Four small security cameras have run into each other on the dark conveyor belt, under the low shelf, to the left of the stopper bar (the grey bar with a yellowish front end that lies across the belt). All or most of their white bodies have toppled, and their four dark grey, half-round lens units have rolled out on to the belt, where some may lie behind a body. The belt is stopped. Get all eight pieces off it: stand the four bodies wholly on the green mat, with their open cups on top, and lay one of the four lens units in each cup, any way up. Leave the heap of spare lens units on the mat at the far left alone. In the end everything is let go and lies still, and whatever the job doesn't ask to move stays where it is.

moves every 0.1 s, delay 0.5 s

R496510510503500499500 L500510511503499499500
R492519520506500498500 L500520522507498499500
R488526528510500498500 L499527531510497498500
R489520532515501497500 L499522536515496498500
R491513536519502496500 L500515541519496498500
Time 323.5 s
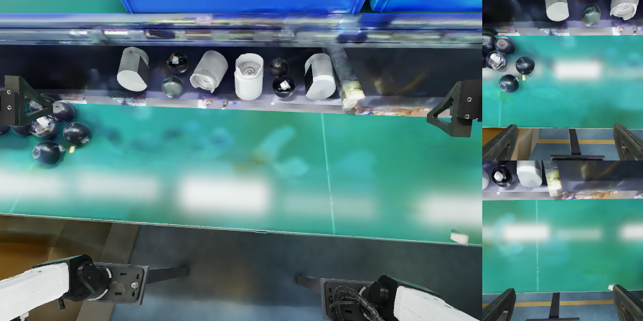C565 R583573301503588547600501492094 L405573311502587548600501493094

R491509539520502496500 L501512543521497498500
R491509540520502496500 L501511545521497498500
R492510541520502496500 L501511545521497498500
R492510540520502496500 L502510546521497498500
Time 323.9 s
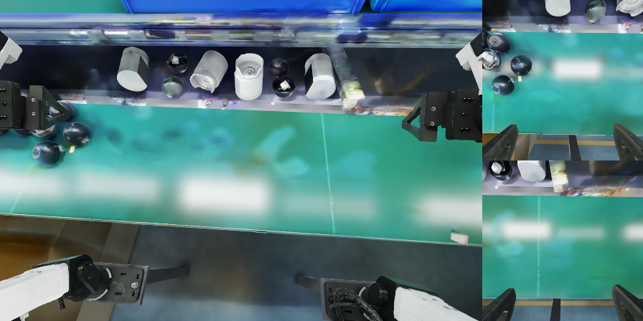C565 R580584305501589546600502494094 L404583316502588548600500495094

R492509541521502496500 L502512546521496497500
R491509542521502497500 L501514547520496497500
R491510543520503497500 L500516547519496497500
R491513544519503497500 L499516548519496497500
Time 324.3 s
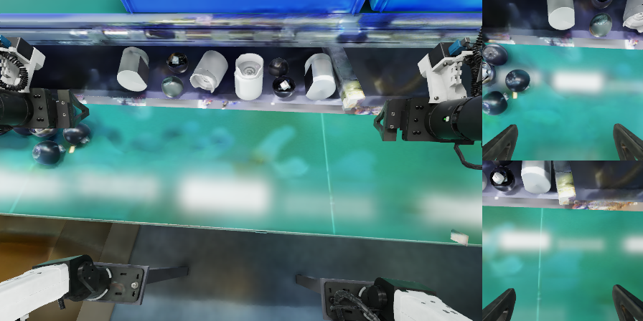C565 R575594314503584555600499496094 L403594326501582557600500498094

R490515544519502497500 L500514547520496498500
R490515543519502498500 L500513547520496498500
R490513543519502498500 L500512546520496498500
R490511544520502498500 L499511546521496498500
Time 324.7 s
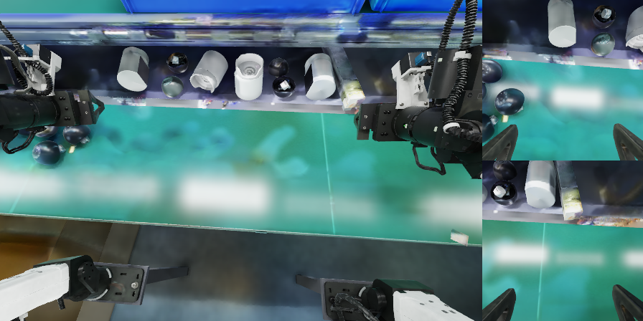C565 R571602323505576565600496496094 L404603336501574568600498500094

R490510543520502498500 L498511545521495498500
R489511542520502498500 L498511544521495498500
R489510541520502498500 L499510544521495498500
R488510540520501498500 L499509543521495498500
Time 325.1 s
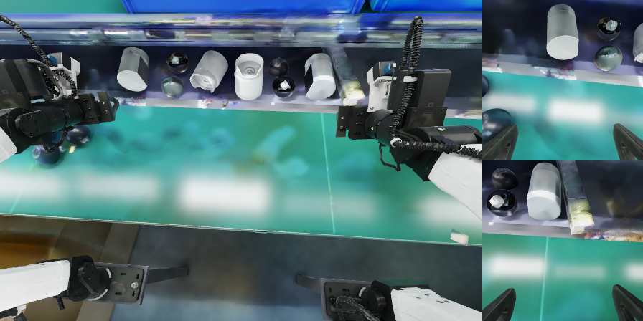C565 R567613333507568573600493497094 L404613347501566575600496502094

R489509539520501498500 L499508542521495498500
R493500529517501499500 L498498531517496498500
R494497527516501499500 L498493531517496498500
R494494527516501498500 L498487532518497498500
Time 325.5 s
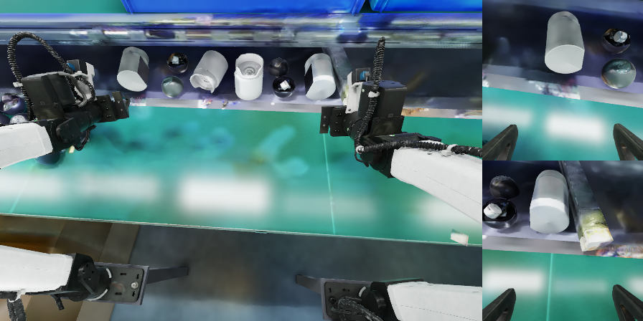C565 R563623343509560580599490496094 L404624359500557582600493505094

R493498527514501498500 L499491534517497499500
R494495522511500498500 L499490526514498499500
R496487523512500499500 L500485524512498499500
R497483524512500499500 L499482524512498499500
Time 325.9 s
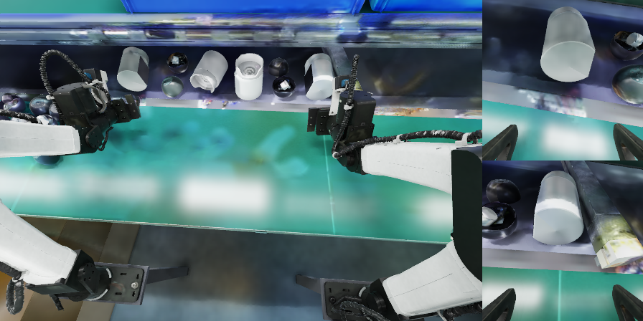C565 R560631352510551585599490495094 L404634367498549587599491507094

R497487523510501499500 L499485525510498499500
R498492519507501498500 L500490521508498499500
R498493517507501498500 L500493518507498499500
R498493516507500498500 L501492517507498499500
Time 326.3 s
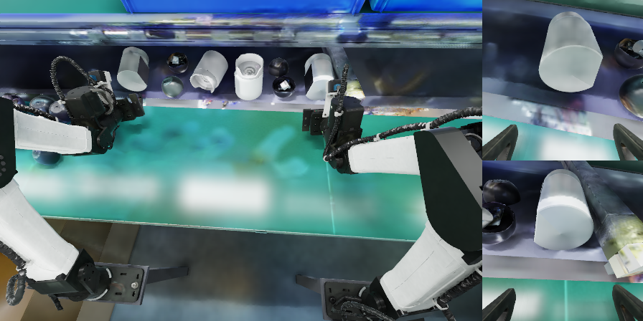C565 R559636356510547588599489494094 L403638372497543590599490508094

R498494516506500499500 L500492517507498499500
R497494515506500499500 L500492517507499499500
R498492514506500499500 L500490514507499499500
R498491511506500499500 L500489511506499499500
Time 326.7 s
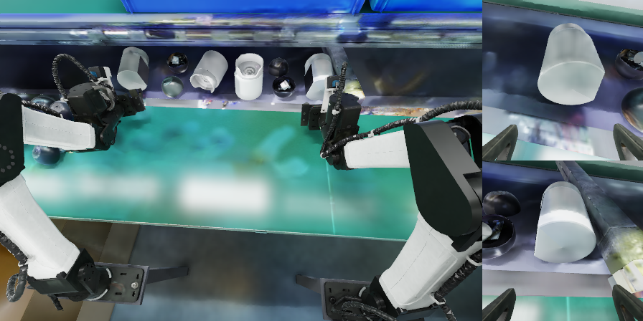C565 R558636361511542590599489493094 L403637377497538592599490508094

R499491509505500499500 L500488510506499499500
R499490508505500499500 L500488510506499499500
R499491508505500499500 L501488510506499499500
R499491508505500499500 L500488509506499499500
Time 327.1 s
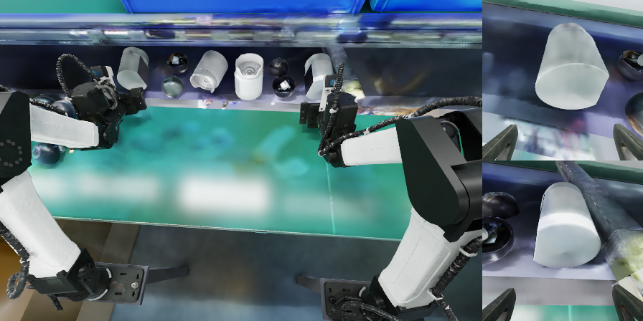C565 R558637363511541591599489493094 L403638379496537593599489508094

R499492507504500499500 L500491507505499500500
R499495504 L501495504503499500500
R499497502 L501498502
hold
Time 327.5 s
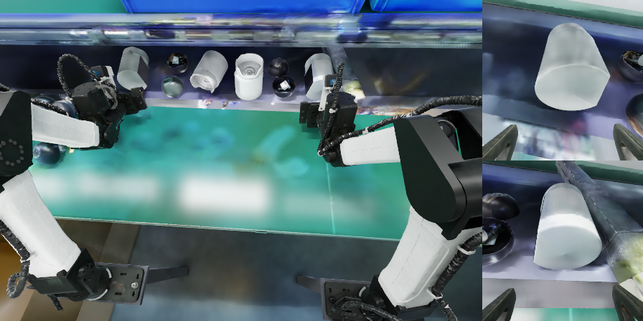C565 R558637364511540591599489493094 L403638380496537593599489508094

hold
hold
hold
hold
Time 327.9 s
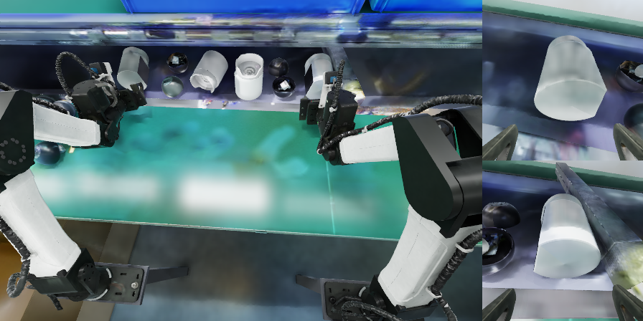C565 R558635366511537592599488493094 L403636382496533594599488508094

R502501509 L500501510
R504502518 L500500520500499500500
R506506525 L500504527
R506512525 L500512527497499500500
R507518522495500500500 L500520523494499499500
R508521519494500500500 L499524521493499499500
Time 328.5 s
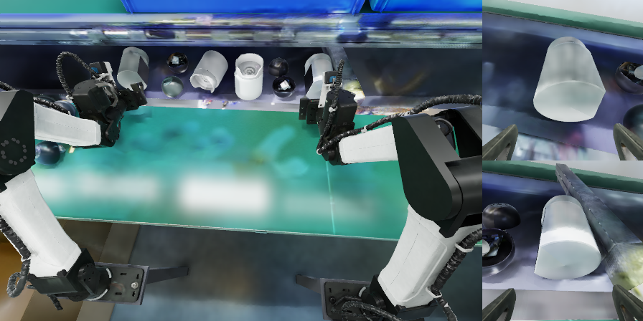C565 R558634366511536593599488493094 L403635383495532595599488509094

R506523515493499500500 L499523516493500499500
R503524511493498500500 L500521513494500500500
R500522504493497500500 L501517505494500500500
R498520499493496501500 L501515500494500500500
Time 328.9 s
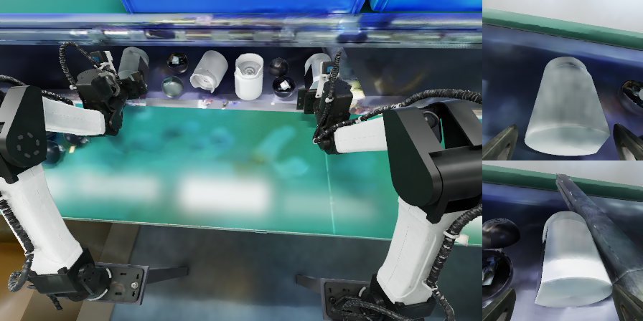C565 R558633375512531594599488491094 L403633393494527596599488509094

R497517497493496501500 L501512497495500500500
R497516497493496501500 L501511497495500500500
R496516496493496501460 L501510498495500500460
R497516496493496501460 L502510498495501500460
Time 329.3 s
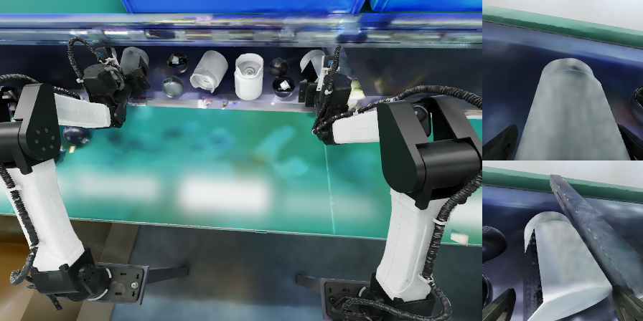C565 R560634382515530594599488488094 L402636400494528596599488510094

R496516496493496501460 L501509498496500500460
R496516496494497501460 L501509497496501500460
R496515495494497501460 L501509497496501500460
R497511494494498501490 L501505496496501500490
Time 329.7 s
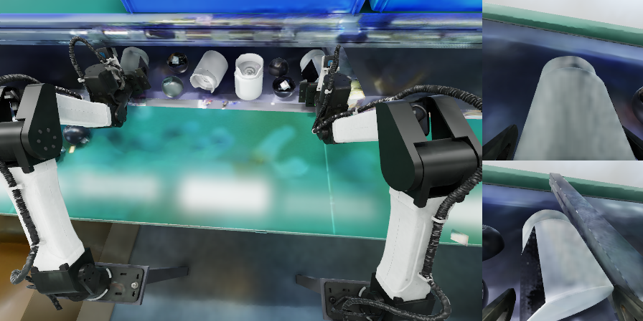C565 R561635382515531594598487488094 L402637400494529596599488510094

R498507492494499501490 L501501494497501500490
R498501489494499501490 L501494486497499500490
R498494486495499500490 L500486477498498500490
R496489473496500501490 L499481464499496499490
